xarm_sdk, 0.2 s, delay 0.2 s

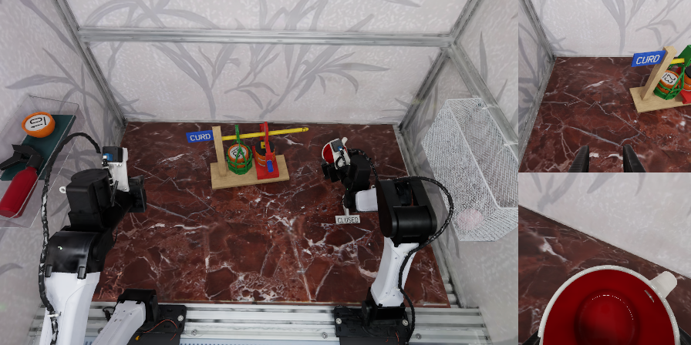R 521 -254 88, 94 17 -31, 27 -92 30, 85. L 246 302 334, 87 0 -49, 0 -100 0, 28. Camera -146 6 945, 57 0 -82, 2 -100 1
right.set_servo_cartesian([521.1, -254.4, 87.9, 135.8, -64.8, 57.7])
right.set_gripper_position(757)
left.set_servo_cartesian([246.0, 302.4, 333.6, 179.7, -60.9, 0.5])
left.set_gripper_position(245)

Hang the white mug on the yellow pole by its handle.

right.set_servo_cartesian([511.8, -228.7, 142.5, 108.4, -62.7, 98.1])
right.set_gripper_position(600)
left.set_gripper_position(252)
